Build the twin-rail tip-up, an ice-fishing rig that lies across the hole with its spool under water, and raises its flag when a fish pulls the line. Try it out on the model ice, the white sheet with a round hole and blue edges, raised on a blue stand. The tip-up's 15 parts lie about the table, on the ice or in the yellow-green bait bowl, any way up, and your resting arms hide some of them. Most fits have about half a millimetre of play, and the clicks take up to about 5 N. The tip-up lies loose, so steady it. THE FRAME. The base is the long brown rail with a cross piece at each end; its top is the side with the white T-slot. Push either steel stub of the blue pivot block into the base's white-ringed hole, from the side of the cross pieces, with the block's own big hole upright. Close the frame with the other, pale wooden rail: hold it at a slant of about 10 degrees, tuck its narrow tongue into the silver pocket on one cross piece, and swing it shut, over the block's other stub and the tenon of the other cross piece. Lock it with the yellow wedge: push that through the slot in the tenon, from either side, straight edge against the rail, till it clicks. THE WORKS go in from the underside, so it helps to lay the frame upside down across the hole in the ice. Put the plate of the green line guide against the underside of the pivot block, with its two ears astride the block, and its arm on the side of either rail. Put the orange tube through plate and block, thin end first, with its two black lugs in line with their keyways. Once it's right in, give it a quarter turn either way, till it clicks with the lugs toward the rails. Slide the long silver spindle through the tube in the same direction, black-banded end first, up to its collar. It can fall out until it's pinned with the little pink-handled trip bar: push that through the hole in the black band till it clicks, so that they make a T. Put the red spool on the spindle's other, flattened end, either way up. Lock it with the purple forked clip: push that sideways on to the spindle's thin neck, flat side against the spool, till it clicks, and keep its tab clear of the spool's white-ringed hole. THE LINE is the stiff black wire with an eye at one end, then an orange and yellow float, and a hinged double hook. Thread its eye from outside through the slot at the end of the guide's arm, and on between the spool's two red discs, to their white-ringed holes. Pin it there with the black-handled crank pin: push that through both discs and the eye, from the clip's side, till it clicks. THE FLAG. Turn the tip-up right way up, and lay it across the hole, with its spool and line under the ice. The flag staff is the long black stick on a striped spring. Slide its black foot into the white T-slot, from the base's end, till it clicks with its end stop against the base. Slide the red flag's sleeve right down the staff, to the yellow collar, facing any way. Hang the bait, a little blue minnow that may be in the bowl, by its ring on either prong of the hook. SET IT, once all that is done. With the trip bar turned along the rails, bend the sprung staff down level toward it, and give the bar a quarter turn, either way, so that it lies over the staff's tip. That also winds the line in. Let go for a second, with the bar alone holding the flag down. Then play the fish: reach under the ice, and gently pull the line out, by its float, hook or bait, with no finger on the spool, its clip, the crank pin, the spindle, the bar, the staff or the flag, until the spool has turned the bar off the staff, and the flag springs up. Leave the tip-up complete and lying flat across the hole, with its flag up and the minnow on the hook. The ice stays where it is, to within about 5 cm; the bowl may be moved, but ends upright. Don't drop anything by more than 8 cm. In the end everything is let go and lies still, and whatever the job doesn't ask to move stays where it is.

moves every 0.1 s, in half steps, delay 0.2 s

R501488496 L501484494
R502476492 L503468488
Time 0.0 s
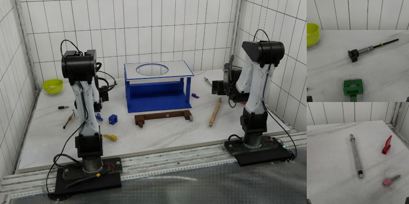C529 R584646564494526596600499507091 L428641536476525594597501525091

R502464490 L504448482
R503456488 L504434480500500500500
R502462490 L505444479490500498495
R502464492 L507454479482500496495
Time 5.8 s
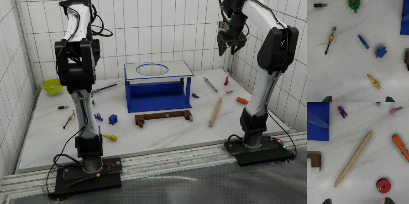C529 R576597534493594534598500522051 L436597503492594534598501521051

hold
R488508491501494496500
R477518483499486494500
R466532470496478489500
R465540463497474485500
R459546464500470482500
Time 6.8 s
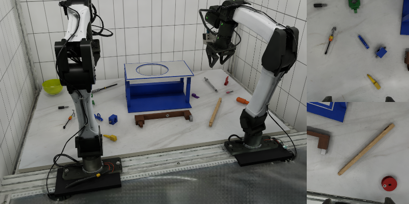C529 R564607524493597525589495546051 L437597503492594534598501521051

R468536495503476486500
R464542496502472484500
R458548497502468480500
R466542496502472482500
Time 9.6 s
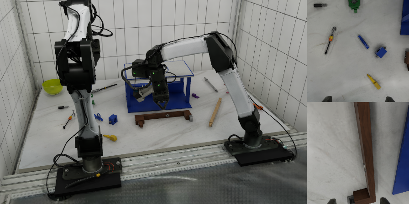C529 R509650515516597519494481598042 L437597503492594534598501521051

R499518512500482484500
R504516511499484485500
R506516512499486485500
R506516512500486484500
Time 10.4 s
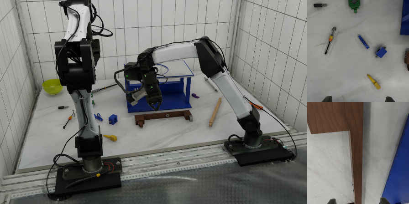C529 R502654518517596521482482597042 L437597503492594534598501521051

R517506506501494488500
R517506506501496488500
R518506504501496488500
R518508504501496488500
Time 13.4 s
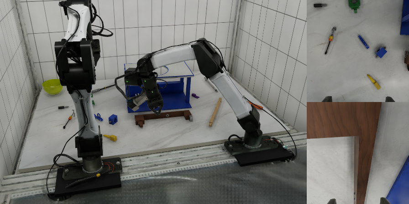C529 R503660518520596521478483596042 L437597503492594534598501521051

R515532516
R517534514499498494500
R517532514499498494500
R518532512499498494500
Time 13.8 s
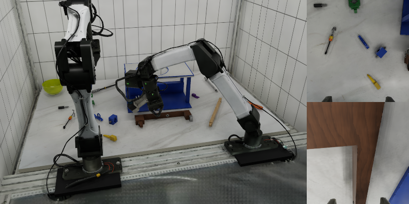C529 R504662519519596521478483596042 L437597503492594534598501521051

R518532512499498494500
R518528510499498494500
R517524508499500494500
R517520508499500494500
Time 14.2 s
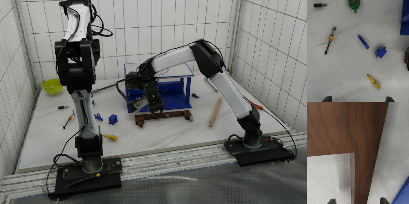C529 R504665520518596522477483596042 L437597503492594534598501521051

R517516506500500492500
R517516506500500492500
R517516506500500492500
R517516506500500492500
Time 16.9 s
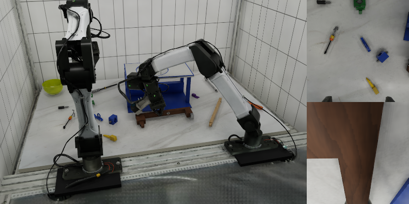C529 R508663521525595520479485597012 L433603506490594532594499534050

R555394492501526515490 L462538532502462500500
R564410488497526512490 L462536532502464500500
R571418485498528510490 L460540530500462500500
R574414488499530512490 L459546530498462502500
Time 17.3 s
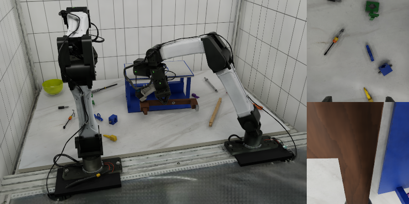C529 R515649522521596520491482598012 L428608511486594530587497550050

R576412490501532515490 L459546528498462502500
R580414491500534516490 L459546528500462502500
R582418492500534516490 L459544528500460502494
R584424492498534516490 L459544526500460502494
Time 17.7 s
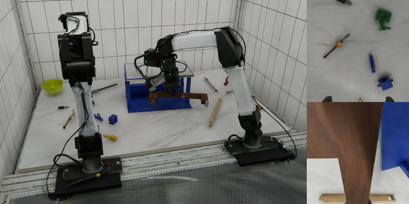C529 R526638523519597518506481598012 L423615516483595526577497564050

R582430490498534516490 L459546526500460502500
R558448488499524514490 L469532518500470502500
R558452488499524514490 L468534515500470502500
R566454490499528514490 L465536517498468502500
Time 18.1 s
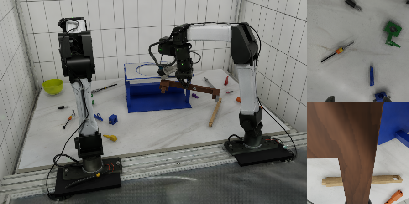C529 R538630525516598515523481595012 L418621520479595522565496576045

R574450492500530516490 L462542522498464502500
R585448496502534517490 L459546526498462502500
R585450496502536517490 L457540529499460504500
R575458496500532516490 L457530529501462504500
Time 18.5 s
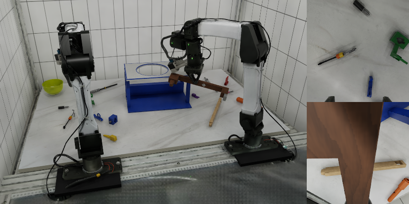C529 R547626526514598513535482592012 L415627522479596518555497583045

R574470500498534516490 L454530531501460504500
R574478506496534516490 L455536529501458504500
R563482504497530514490 L460532524499462504500
R559488511497530514490 L460536522499460504500
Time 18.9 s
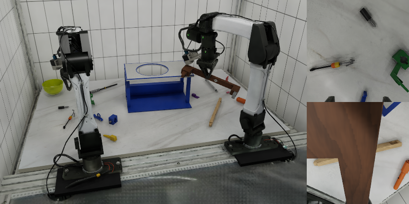C529 R562621530511599511556485581012 L408634528476596513537497593045

R560496516497528514490 L458536523497458503500
R552498514499524514490 L461534520497462503500
R552506522499526512490 L459538517495462503500
R549512529499524512490 L462540514495462503500
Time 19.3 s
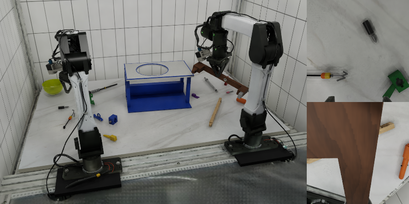C529 R575622534510599505571489569012 L403640534475596509520496598045

R545516535499524512490 L462538514495462503500
R548526542497526512490 L465540511494462501500
R548528543499526512490 L465540509492462500500
R546526543501524513490 L466538505492464500500
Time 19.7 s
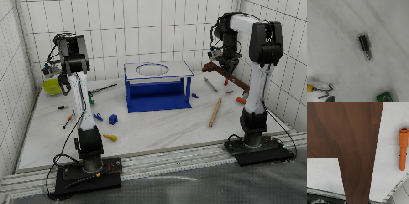C529 R585626538509600500582493557012 L398645539474597506504495600045

R542522540505520513490 L471536500489466502500
R531516536506516512490 L477534491487470501500
R522512532508512512490 L482528490487476501500
R515508526506510510490 L487524487487480501500
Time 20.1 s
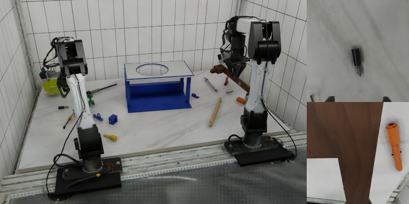C529 R595631544506600498589496545012 L393650544475597503488494599045

R506500520506506510490 L490518481489486502500
R502498517506504508490 L492516480489486502500
R502496517508504508490 L492516480487488501500
R504496517508504508490 L489518483487488501500
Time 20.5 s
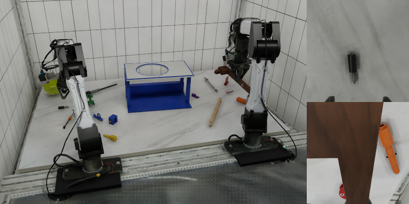C529 R598634546504600497592498540012 L392652545475597501482494598045

R506496518506504508490 L489520483487490501500
R505498515506504508490 L492520482487490501500
R504498517506504508490 L492518480487490501500
R500492516509504506490 L492516482487492501500
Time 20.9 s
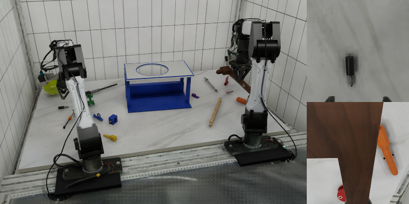C529 R601636547503600497593498537012 L391654545476597500477495597045

R497490514507502506490 L494514480487494501500
R493488511507500506490 L497512479487494501500
R492488510507500506490 L499512477487496501500
R492486510507500506490 L497510479489496502500
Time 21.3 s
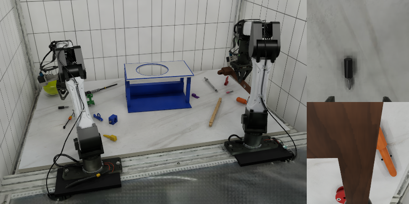C529 R602636548503600497593499536012 L390654546476597499475495597045

R492486510507500506490 L499512479489496502500
R492486510507500506490 L499512479489496502500
R492486510507500506490 L499512479487496501500
R492486510507500506490 L499512479487498501500
R494486509507500506490 L499512479487498501500
R496488507505500503490 L499512479489498502500
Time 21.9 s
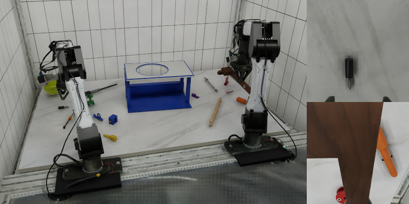C529 R601636549502600497593499536012 L390654546476597499474495597045

R497492503 L499512479489498502500
R497492503 L499512479489498502500
R498494502 L499512479489498502500
R498494502 L499512479489498502500
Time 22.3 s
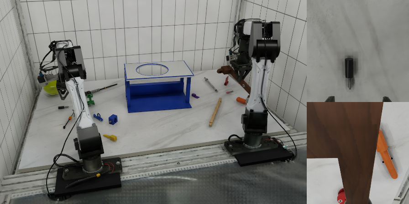C529 R601636549500600498594500535012 L390654546476597499474495597045

R498494502 L498510481489498502500
R498494502 L497506485491498502500
R498494502 L499506487494498501500
R498494502 L500506492
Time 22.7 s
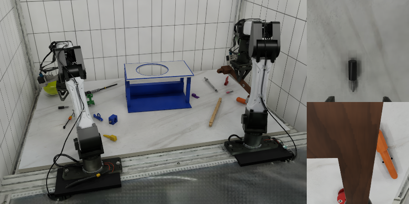C529 R601636549500600498594500535012 L390655544475597497474497597045

R498494502 L502506492
R500494502 L502506492
R500494502 L502506492
R500494502 L502506492
R500496500 L502506492
L502506492
L501506494
L501504494
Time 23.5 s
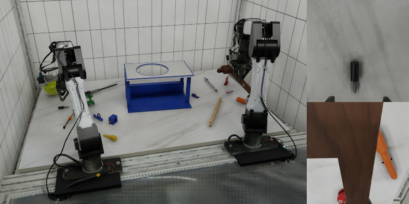C529 R601635550500600499594500535012 L390655544475597495474498596045

L501504494
L495520493
L494536490
L490544492
L486538499
L486524509505502505500
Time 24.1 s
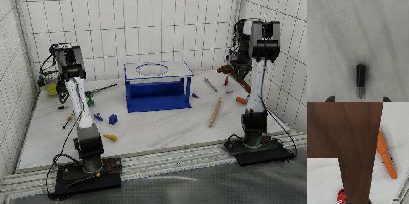C529 R601635550500600499593500536012 L390661541477597491473502596045

L487516513507502506500
L489512514507502504500
L490512510505502503500
L490512508
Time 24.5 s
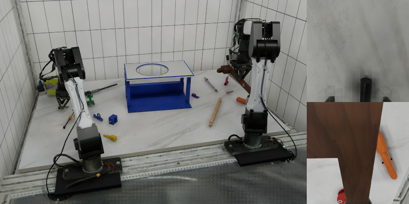C529 R601635550500600499593500536012 L388665541476597492472501596045

L490508506
L492510506
L493514505
L495512505
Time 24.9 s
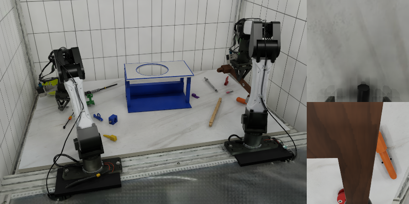C529 R601635550500600500593500536012 L387667541475597493471500596045

L495508505
L495504505
L497504505
L497504503
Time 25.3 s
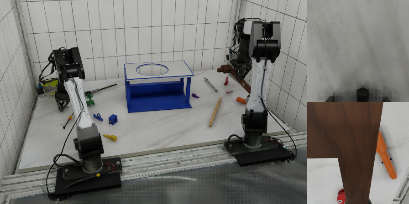C529 R601635550500600500593500536012 L387668541475597493471499596045

L497504503
L497504503
L497504503
L497504503
L497504503
L497504503
L497504503
L497504503
L498504502
L498504502
L498504502
L498504502
L498504502
L498504502
L500504502
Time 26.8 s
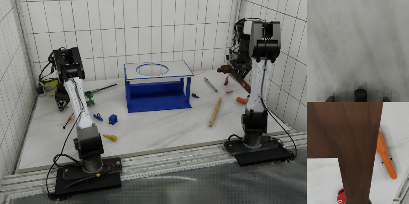C529 R601635549500600499593500536012 L387668541475597494472499596045

L500504502
L500504502
L500504502
L500504502
L500504502
L500500500500502500460
L500498500500500500460
L500498500500500500478
L502498500500498500490
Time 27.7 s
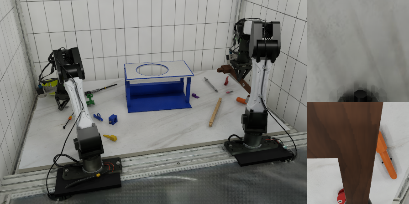C529 R601635549500600499593500536012 L387668541475596494473499596011

L502498500500500500490
L502498500500500498490
L504476501
L508452502
L529426498500510500490
L551408493500520498490
L583398476498534498490
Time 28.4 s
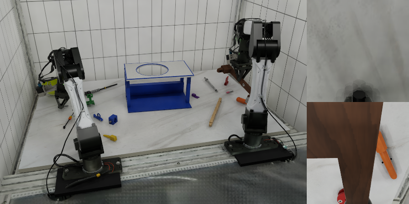C529 R601635549500600499593500536012 L386665542474596494473499596011

L605380468502544500490
L608384467506548501490
L595398470508546500490
L575426476508538500490
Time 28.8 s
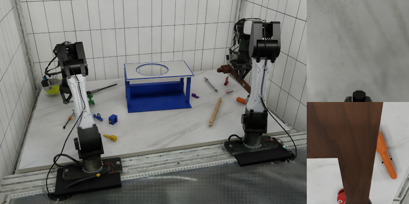C529 R601635549500600499593500536012 L400654537474597495492503600011

L570442479506538499490
L578448481507540497490
L569450487509534498490
L578448491511538498490
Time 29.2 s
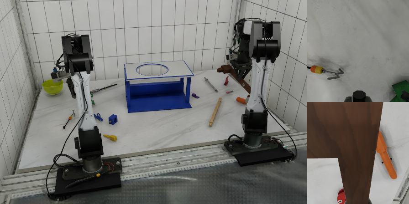C529 R601635549500600499593500536012 L411647532474597498511505599011

L581450494511540496490
L569458493511532496490
L575458494511536496490
L582458492511538496490
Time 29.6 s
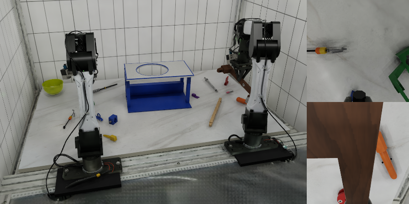C529 R601635549500600499593500536012 L420644530474597503528505596011

L574462492509534496490
L580460491510536494490
L583460486510540494490
L569466485510534494490
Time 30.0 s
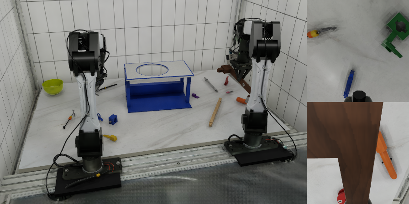C529 R601635549500600499593500536012 L433641528475597509547504588011

L574464480510536494490
L581464479510540494490
L566468482510534494490
L574468482510538494490
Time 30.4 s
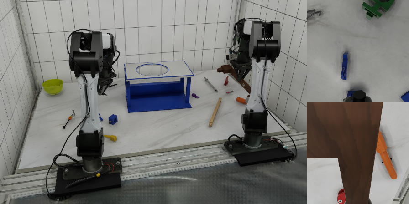C529 R601635549500600499593500536012 L443639525477597512562505578011

L578470481508542494490
L563472483508532494490
L573472486508536492490
L579474487508540492490
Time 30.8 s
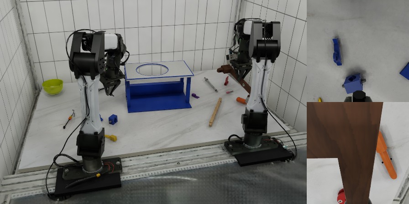C529 R601635549500600499593500536012 L452638522480597515575505566011

L564476490508532492490
L576476490508536492490
L582476492508540492490
L567476493508532492490
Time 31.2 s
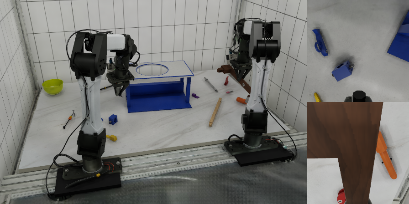C529 R601635549500600499593500536012 L463638520484597518587505550011

L578476491507536489490
L582476490507540489490
L569476493507532489490
L580476489508538490490
